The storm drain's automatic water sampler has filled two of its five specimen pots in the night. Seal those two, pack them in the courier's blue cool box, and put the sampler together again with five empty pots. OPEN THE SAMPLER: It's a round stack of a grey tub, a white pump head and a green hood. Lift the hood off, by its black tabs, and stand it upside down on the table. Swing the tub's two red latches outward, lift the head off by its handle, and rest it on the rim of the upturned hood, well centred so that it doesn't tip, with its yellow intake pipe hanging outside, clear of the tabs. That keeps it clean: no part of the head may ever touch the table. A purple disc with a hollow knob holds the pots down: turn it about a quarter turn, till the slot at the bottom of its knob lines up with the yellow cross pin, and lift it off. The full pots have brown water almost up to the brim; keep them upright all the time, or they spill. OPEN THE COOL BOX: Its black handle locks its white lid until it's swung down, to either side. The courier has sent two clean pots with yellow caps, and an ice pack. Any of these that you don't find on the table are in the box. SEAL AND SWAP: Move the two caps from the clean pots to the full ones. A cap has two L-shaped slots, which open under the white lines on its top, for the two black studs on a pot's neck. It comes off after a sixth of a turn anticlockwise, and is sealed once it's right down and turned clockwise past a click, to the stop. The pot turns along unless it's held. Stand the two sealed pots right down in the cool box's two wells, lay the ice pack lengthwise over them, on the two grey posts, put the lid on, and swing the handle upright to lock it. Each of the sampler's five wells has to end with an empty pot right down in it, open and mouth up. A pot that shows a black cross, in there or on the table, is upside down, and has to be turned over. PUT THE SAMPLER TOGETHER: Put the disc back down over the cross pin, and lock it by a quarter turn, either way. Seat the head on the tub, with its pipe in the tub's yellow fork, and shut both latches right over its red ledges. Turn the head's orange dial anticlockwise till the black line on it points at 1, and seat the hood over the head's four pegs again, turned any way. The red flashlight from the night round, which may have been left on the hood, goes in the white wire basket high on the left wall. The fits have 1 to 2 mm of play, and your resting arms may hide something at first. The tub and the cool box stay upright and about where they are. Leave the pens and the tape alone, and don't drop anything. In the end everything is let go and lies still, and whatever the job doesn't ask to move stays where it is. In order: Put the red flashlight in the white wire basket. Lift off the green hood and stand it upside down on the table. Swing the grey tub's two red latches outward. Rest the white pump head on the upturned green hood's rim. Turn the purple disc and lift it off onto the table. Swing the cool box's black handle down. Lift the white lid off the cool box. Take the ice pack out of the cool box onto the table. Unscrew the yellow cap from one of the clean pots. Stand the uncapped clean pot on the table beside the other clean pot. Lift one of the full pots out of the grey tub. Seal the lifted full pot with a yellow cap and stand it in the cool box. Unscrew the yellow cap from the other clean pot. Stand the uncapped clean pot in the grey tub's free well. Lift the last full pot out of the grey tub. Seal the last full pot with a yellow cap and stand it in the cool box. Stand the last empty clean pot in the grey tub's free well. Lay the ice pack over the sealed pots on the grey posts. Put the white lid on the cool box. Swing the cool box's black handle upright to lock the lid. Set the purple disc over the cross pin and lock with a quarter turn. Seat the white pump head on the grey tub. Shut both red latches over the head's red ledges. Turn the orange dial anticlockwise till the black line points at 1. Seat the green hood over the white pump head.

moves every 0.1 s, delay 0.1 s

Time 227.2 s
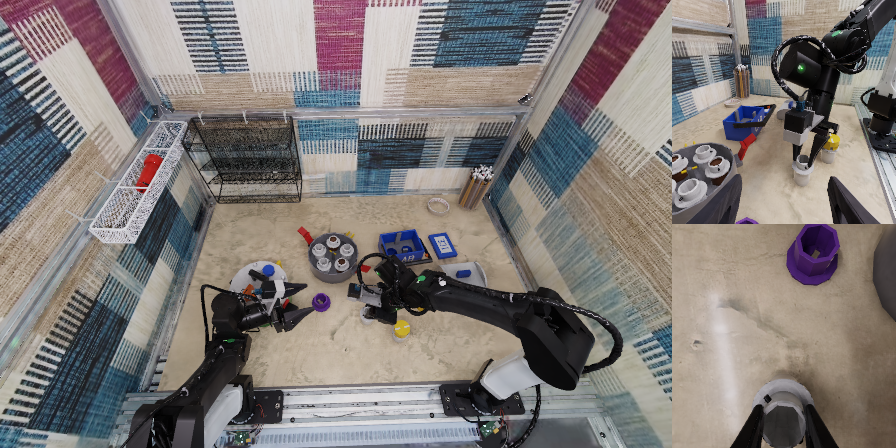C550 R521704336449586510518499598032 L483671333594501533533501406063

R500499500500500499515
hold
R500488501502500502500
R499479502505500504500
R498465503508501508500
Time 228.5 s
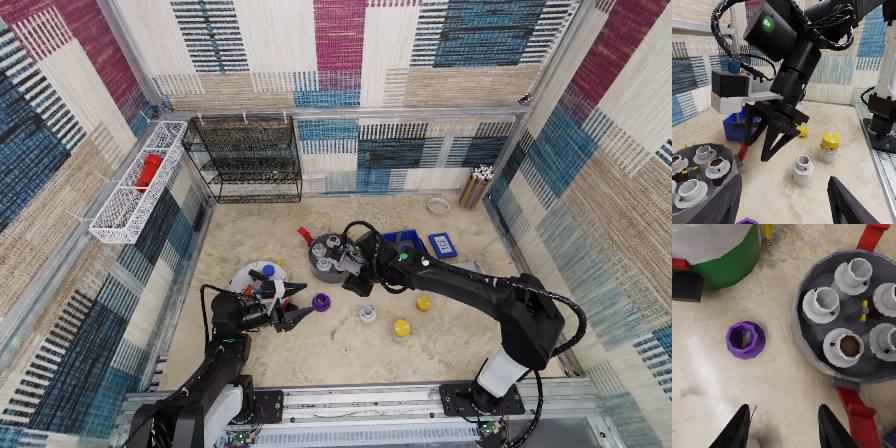C550 R505691358449580532548496587048 L483670333594500533533501406064

R493504552494551502500
R506510538493548501500
R512512530494545500500
R513509522495537500500
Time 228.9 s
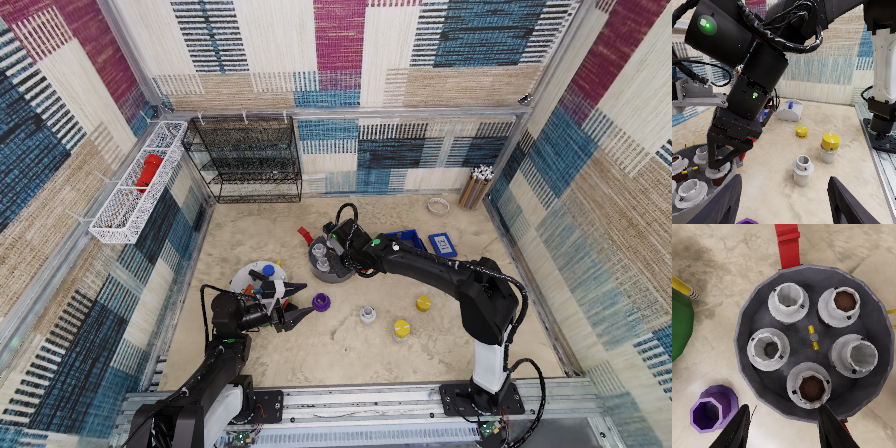C550 R500693373465582545581502559048 L483670333594500533533501406064

R512505518497530500500
R509501513499522500500
R507500511501516500500
R506498508501511499500
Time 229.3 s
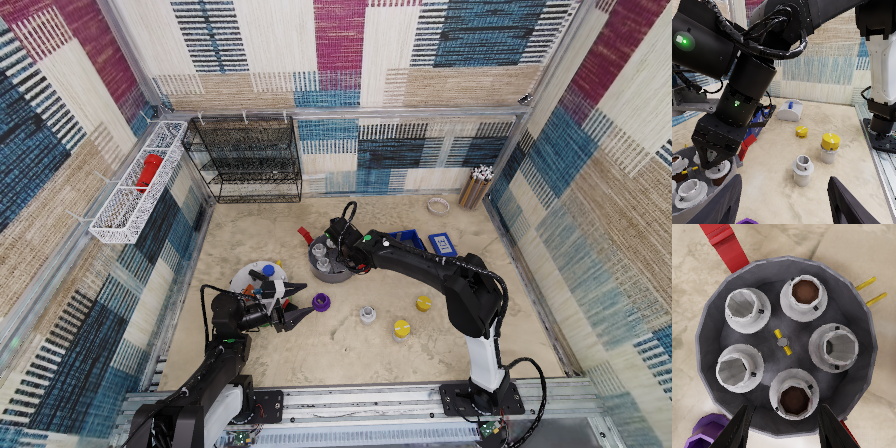C550 R502696377477585548593505536048 L483670333594500533533501406064

R504497507502508499500
R503496507502506499500
R503496506503505499500
R503496506503504499500
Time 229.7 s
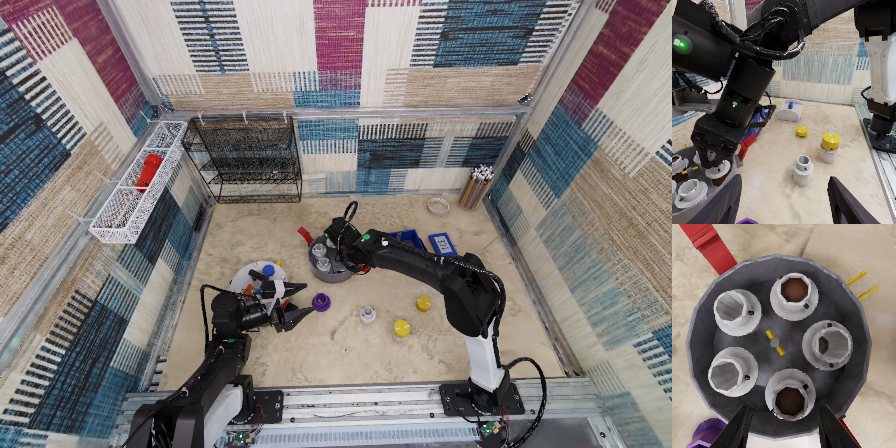C550 R502697377479585548595505532048 L483670333594500533533501406064

R502496506503504499500
R501496505503503500500
R501497504
R501499502
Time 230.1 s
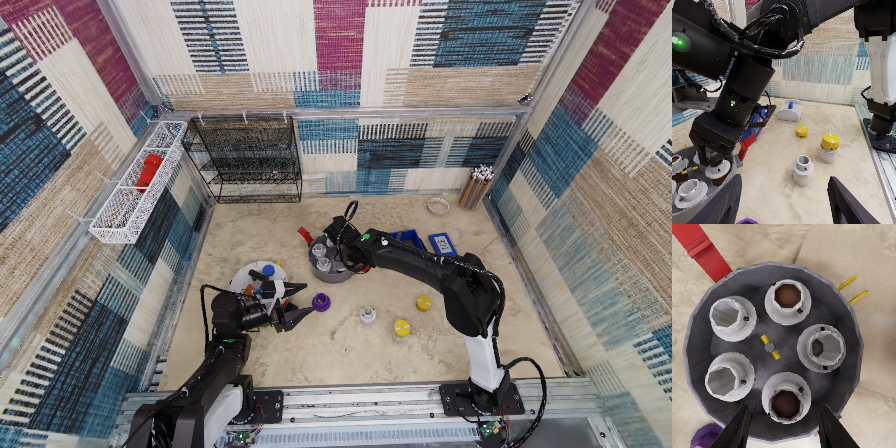C550 R503696378481584550596504529048 L482670333594500533533501406064

hold
hold
hold
hold
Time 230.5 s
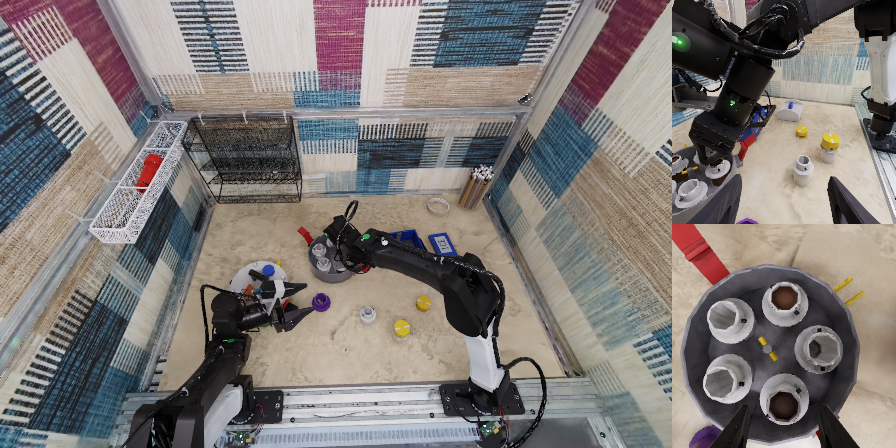C550 R503696379482584551596504528048 L482670333594500533533501406064

hold
hold
hold
R501501498
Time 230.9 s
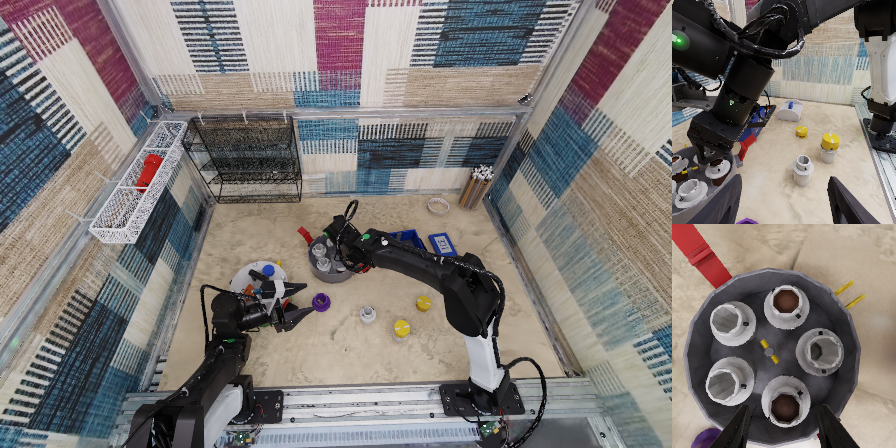C550 R503695379481583552596504528048 L482670333594500533533501406064

R501501498
hold
hold
hold
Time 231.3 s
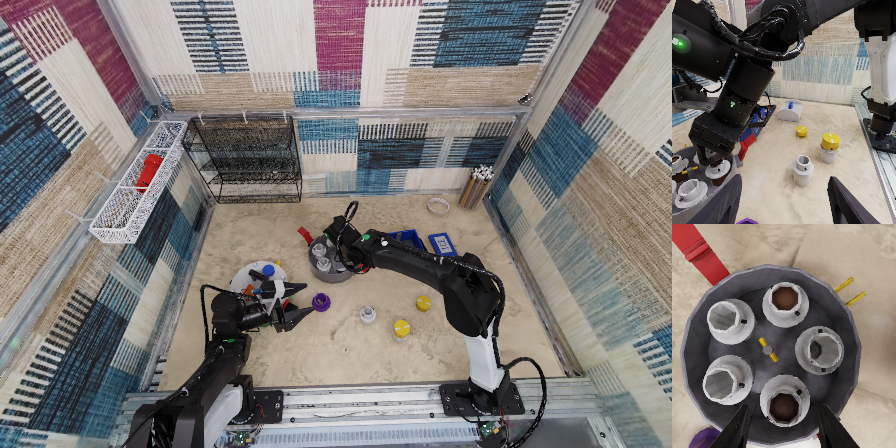C550 R503696379481584551596504528048 L482670333594500533533501406064

hold
R500502499499500499500
R500505499
R500513498497500497500
R501521496496500496500
R501524496495500495500
R501525496495500495500
R501520496496500495500
R501515496496500497500
